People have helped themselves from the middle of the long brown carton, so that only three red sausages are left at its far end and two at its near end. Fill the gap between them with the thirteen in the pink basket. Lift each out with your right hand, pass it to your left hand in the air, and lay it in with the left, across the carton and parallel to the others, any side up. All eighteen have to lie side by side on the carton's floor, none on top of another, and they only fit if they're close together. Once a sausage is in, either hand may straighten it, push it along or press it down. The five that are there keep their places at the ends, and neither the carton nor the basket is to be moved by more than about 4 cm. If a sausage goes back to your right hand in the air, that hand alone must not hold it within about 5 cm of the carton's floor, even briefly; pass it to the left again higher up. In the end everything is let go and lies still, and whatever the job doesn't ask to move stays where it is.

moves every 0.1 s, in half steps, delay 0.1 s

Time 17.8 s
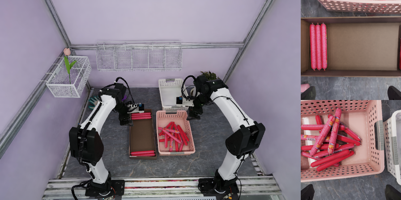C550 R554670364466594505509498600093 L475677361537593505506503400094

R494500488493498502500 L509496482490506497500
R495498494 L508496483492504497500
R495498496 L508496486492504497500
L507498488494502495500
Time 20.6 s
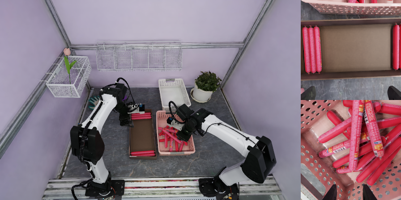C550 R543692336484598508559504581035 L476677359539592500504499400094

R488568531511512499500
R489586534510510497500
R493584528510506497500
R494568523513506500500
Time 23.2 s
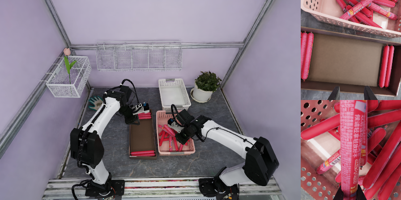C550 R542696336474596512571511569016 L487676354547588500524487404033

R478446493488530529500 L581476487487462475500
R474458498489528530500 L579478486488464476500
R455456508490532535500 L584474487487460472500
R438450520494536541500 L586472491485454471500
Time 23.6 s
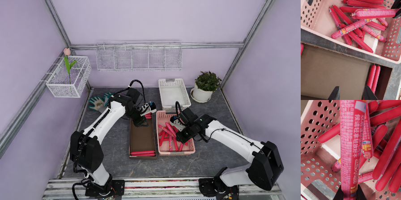C550 R539692335466593509578523559016 L499674350554584502537478410033

R424450522493540545500 L585468498483448469500
R420450521493542548500 L583464504483446466500
R418448517492540549500 L571462510483444466500
R422450518490540548500 L560464514484444465500
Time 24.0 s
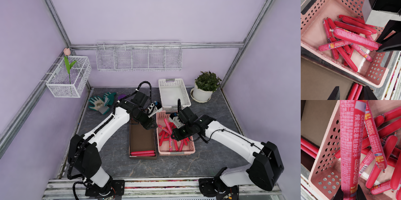C550 R529689337452587512582540542016 L510672347562578507553465423033

R445454515493532538500 L542468518491458473500
R451452515495532539500 L529482515492458474500
R455452513495534542500 L523494513492456474500
R464456510499526534500 L515498509496464479500
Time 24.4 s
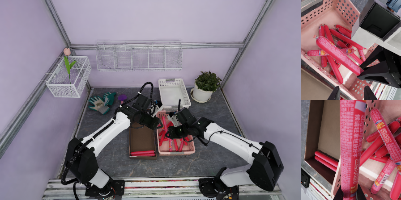C550 R522687338441579517580555523016 L515673345568572514564451441033

R471458508498528539500 L520490520496462476500
R475464506500532543500 L523484533497458472500
R477470500497536546500 L519490530493452469500
R473464502497536549500 L518494526492450471500
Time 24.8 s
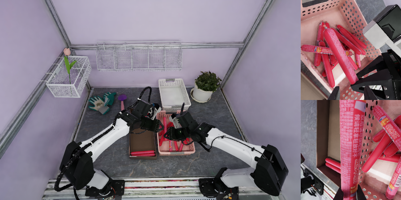C550 R521689335435573521576564510016 L517675345570569520569443455033

R472452516504530541500 L516484528497460475500
R477452520507524533500 L515480527504470478500
R481456518509520527500 L510480523506476482500
R487466510509516525500 L508486516507480485500
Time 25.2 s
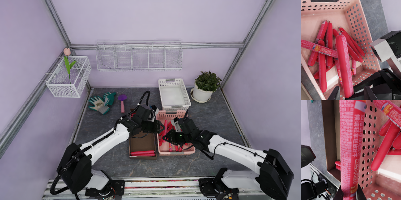C550 R518688334429565526567574499016 L518677345571565527570436469033

R491470508510514520500 L507486513505484486500
R492466514509512517500 L506484515509488489500
R491462518512508514500 L505482516510490490500
R492460519513506513500 L504480518512492491500
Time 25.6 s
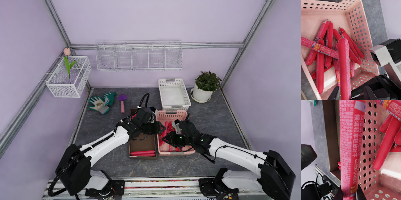C550 R518689333427563528564577496016 L518677345571564530570434473033

R494464518513506510500 L502480517511494493500
R495466516513506510500 L503480515511496493500
R496466515511506509500 L503482515511496493500
R497470513511504509500 L503484512509496495500
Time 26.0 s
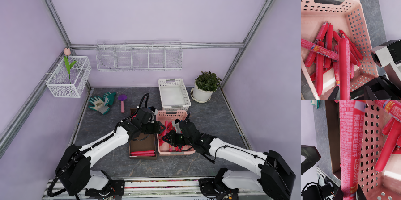C550 R518686335426560531562578497016 L519676346572561532569433473033

R498480509506502505500 L501490508505498496500
R498490506 L501494506
hold
hold
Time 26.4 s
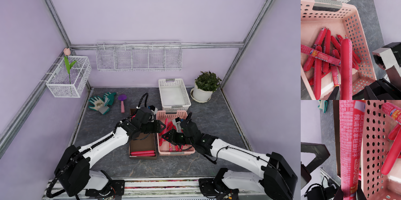C550 R517685335425558533561580498016 L519675347573560534569433472033

hold
L501508506500500503500
L503516510499502504500
L515528514497502508500
L526540518495504509500
L532540520493506509500
L535528520497506508500
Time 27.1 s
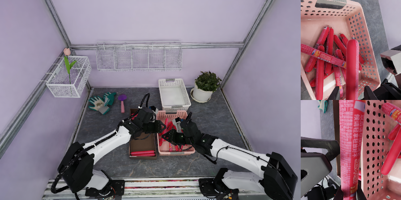C550 R517684335425558533561580498016 L521681349570564531571435474033

L529510515500506503500
L519504508
L512502504
R501504498 L509500505
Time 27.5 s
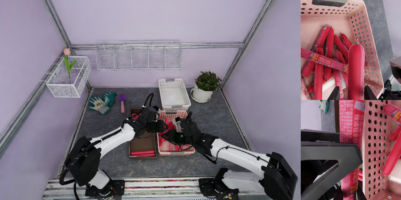C550 R517684336425557533560580499016 L523682350570564531571435474033

R501504498 L509502505
R501504498 L509502505
R501504498 L510502503500504503477
L507500501499502502477
L504500498499502502487
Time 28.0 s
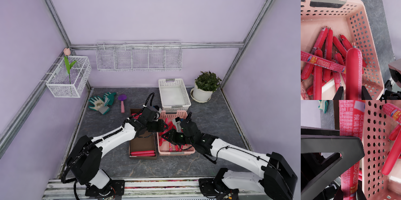C550 R517684336425558533561579498016 L524682350570564530571435472016

L498502499499500502495
R500502500500500500514 L498504496499500502495
R500502500500500500512 L499504494499500502495
R505498496504494498508 L491510493502506504505
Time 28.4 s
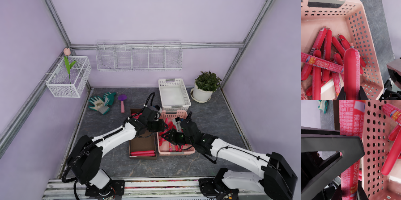C550 R517684336425558533561579498028 L525682350570564530571435472016

R511494496508490493500 L481518492502510507500
R525496481514478485500 L464524497507522513500
R536494470519468479500 L453530499510534520500
R546498467524460476500 L439532510512540524500
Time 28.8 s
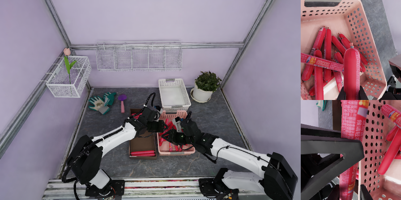C550 R520684335427561531565576506028 L522683350570566527571440463016

R546506470525456471500 L436528521513546525500
R537504491524456473500 L433522527514548524500
R528498509521456473500 L428522530513548523500
R518494516517462478500 L437522519508542519500
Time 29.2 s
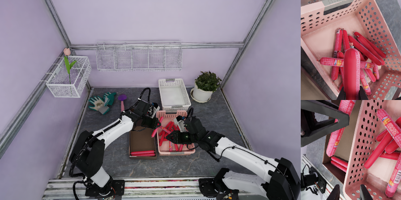C550 R526683335430566526571565527028 L512686358565573521570454445016

R519504512517460475500 L436530516508544519500
R526514502517456472500 L436534516508548519500
R524514496512464479500 L451528507505538514500
R527514498513462480500 L454526507503538515500
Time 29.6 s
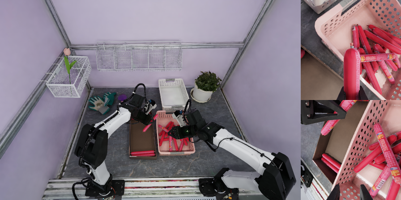C550 R528682340434572522573553544028 L503690366560578515563465430016

R528512499516460477500 L456526501505542516500
R536510513518456474500 L455526508508548519500
R541510519519452472500 L450530509508548522500
R545512520519450469500 L452528503509548525500
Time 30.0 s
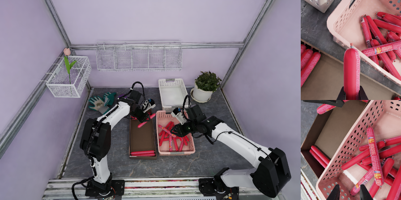C550 R533682345440577520569539561028 L498693370555583509549476416016

R545514514519450469500 L457526497509548527500
R531514499513462477500 L466520489504536521500
R530514498511462476500 L466518489504534521500
R528514499512464474500 L466518489503532522500
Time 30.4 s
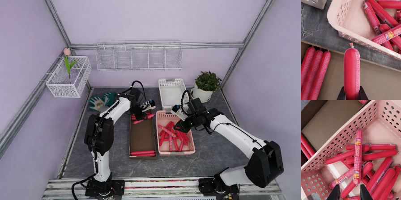C550 R537683348445582516559524577028 L494695372548588506533488406016

R526512502510470477500 L471516492501526518500
R526514500510472477500 L472516491501528518500
R525514497510472477500 L474518488501528518500
R523512500510472477500 L476516489501526518500
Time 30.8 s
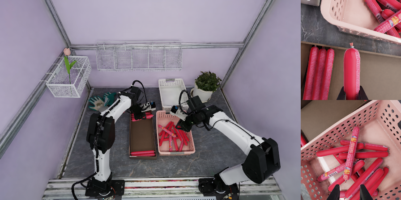C550 R540683351452586516548510587028 L492696374540591505517498402016

R522512502511468476500 L480514490499524517500
R522510502514466473500 L482514491498520516500
R520510498510472477500 L484512488496514512500
R515510494506478479500 L489512481491508508500
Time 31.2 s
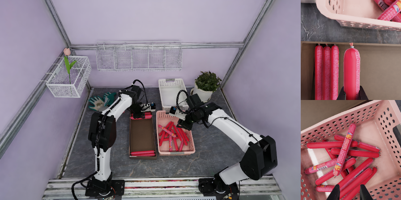C550 R542683354458589518537498593028 L490696376535593506509503400016

R513510493504480482500 L493510477489504504500
R509510492500486487500 L494510478489500504500
R505512486497490490500 L493510479489500504500
R504512482495494494500 L493510479488498503500
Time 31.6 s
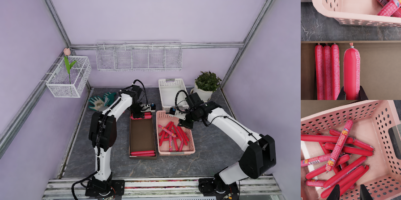C550 R543683355462590520531492595028 L490697376534594505506503400016

R501510483494496495500 L493510479489498501500
R501510483492496497500 L495508484490498500500
R501510483492496497500 L497506488493498499500
R501510486492498497500 L497504490
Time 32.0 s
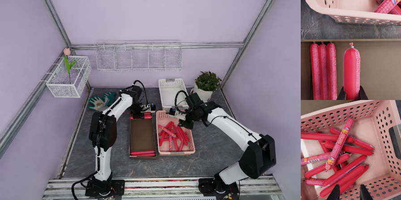C550 R544683354463591519529492595028 L489697374533594502506500400016

R500508487494498498500 L501504493
R499504492 L501504496
L501504496
L501504496
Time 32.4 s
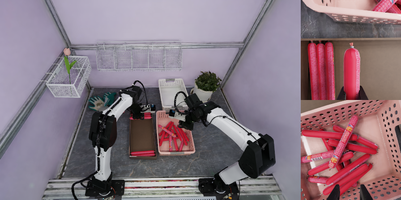C550 R544684353464592516528494596028 L489697374533594502506499400016

L502504497
hold
hold
hold
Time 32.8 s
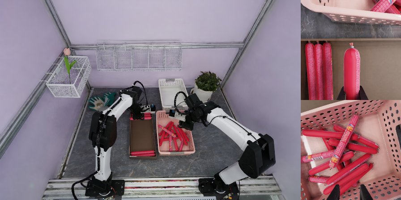C550 R544684353464592516528494596028 L489698373533594501507498400016

hold
R499502502499506502506 L501508511
R498504499497512500506 L503516522
R497508490497526500500 L503536538
R495514484494538501500 L505544552
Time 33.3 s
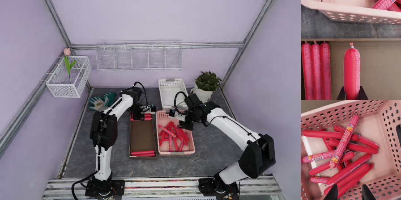C550 R543684352464592516531495595033 L490702374533595497507495400016

R497518475494548501500 L505550549508500496500
R500512474497554500500 L501552541511500496500
R496504479499556502500 L498542526511500496500
R491502488500558503500 L497538513510502497500
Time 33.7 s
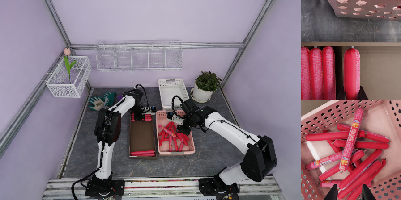C550 R541688346469593517548500588033 L490711378533594498508495400016

R484524505502550501500 L498522509508502499500
R478546518502540501500 L498508509508502499500
R478566528503530502500 L499498514508502499500
R479586534504520501500 L499494517507502498500
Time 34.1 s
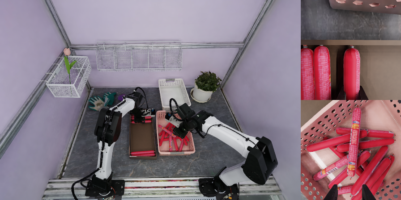C550 R537693346472594521562501578033 L490715377533594498508495400016

R485576529504514501500 L499492517507502498500
R489560524508510503500 L499492517507502498500
R491546518509508505500 L499492517506502499500
R496532512508508503500 L498494516506502499514
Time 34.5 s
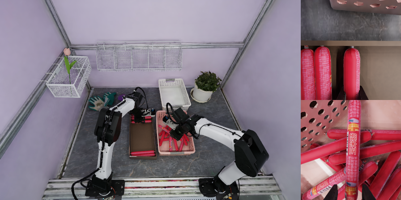C550 R535704348473594521565501576033 L490715377534594499508496400016

R501524508506506502500 L498494516506502499509
R504512508507506501500 L497494513506502499505
R505508506506506499500 L499494512
R506506505506506499500 L501488508
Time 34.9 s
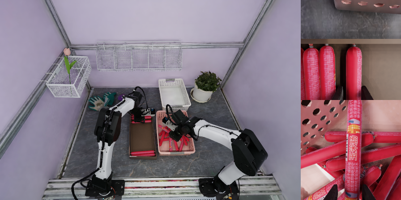C550 R535707348473594522565501576033 L490714379534594500507498400025

R506506505503506500500 L501482506
R506506505503506500500 L500468497500498500500
R505504504503506500500 L500458487496496499500
R506504502503504500477 L506450469491486493500
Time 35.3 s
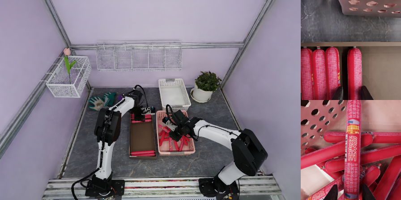C550 R535707348473593523566500575033 L490712380535594502507499400025

R504502501503504500477 L513442457488478486500
R502500501500502500487 L527432450485470481500
R501500498500500500494 L537426450483466476500
R501488498499500502494 L541430451481464475500
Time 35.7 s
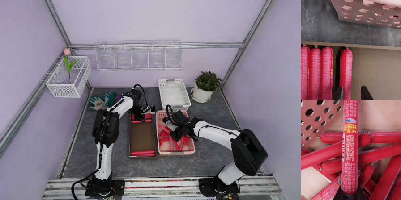C550 R535708349473593525567500574016 L492704376542591501520492402025

R501476498499502502495 L539436447480462474500
R504448495500510510505 L539444444480464474507
R504418495501518516500 L537444450482466474507
R501408498502518520500 L532448462487472477505
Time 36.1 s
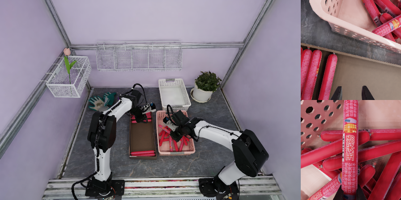C550 R536705347473593525570501572016 L496699369550586499533480408031

R496396499502524527500 L531448463489470479500
R491394495501530531500 L534446460488470476500
R492414494499526527500 L528454464490474480500
R480426500498530532500 L531448463492474478500
